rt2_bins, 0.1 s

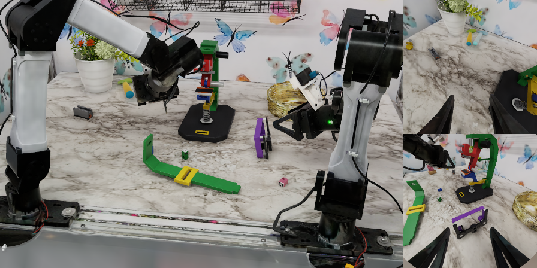R 296 -212 108, 48 81 -33, 86 -51 -1, 68. L 364 129 125, 73 37 -58, 49 -87 6, 55. Camera -722 -154 617, 87 12 -48, 14 -99 0

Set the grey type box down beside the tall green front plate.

0 128 128 128 128 128 128 69 132 139 125 127 130 136 107
